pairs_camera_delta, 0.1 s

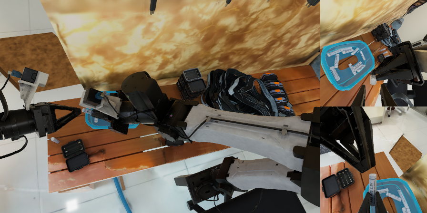R -174 19 492, -92 5 39, 11 -93 36, 9. L -221 13 461, 75 -19 64, 66 10 -74, 24. Camera 615, 16 -38 -91

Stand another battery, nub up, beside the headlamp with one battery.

R: rotation rx=+0.0 ry=+0.2 rz=+0.0 grip=-4 | L: position x=-1 y=+3 z=+2 rotation rx=-0.5 ry=-0.4 rz=+0.2 grip=+1
